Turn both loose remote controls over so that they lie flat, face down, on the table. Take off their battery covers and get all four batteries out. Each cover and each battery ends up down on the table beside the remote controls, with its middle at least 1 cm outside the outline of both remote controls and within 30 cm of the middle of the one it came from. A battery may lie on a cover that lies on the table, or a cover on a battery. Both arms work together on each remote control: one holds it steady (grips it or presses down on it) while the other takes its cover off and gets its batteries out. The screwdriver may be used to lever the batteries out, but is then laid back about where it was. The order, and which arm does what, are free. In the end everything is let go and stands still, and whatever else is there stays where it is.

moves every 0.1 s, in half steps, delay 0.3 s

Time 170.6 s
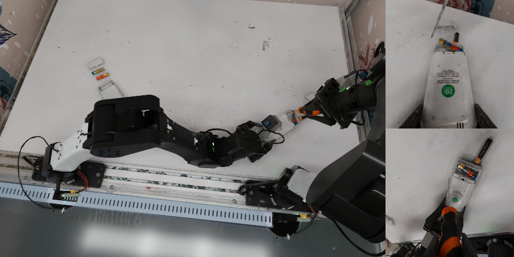C567 R573649323464591523569542441024 L558680320577541548553499415055

R454488590565436507490 L494506505
R452486590567436506490 L494506505
R452484590567434508490 L494506503
R450484588567434508490 L494506503
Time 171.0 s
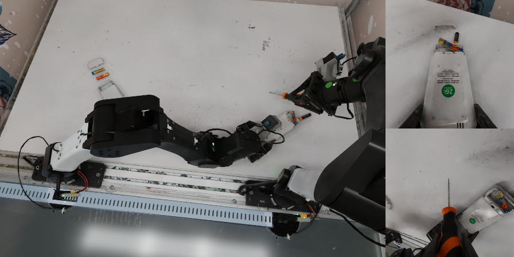C567 R567651333454583531579554472024 L558681320577542548553499415055

R450482588567434508490 L494506503
R450476590571434508490 L494506505
R452468594574434510490 L494504505
R454464594576434510490 L496504504
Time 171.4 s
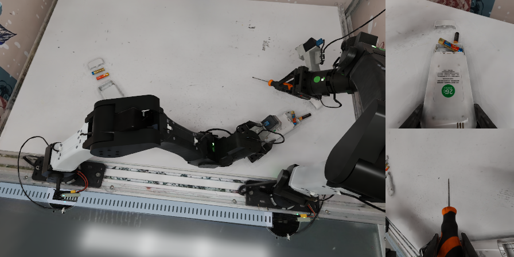C567 R559654345439572534579559517024 L558681320577542548553500415055

R452464590574434512490 L496502502
R449466584572434512490 L496502502
R446468579570434512490 L496502504
R448472572568434512490 L496500504
